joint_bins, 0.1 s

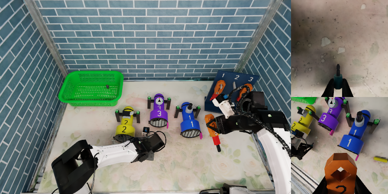R joints -5 67 74 -71 -30 -18, 255 -241 250, 41 47 -78, 41 -86 -30, 40. L joints -57 96 54 -31 -18 -47, 224 49 34, 41 -6 -91, -15 -99 0, 12. Camera -106 45 886, 63 0 -78, -1 -100 0

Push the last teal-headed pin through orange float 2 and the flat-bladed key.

136 134 131 127 127 136 0 125 119 122 135 122 137 0
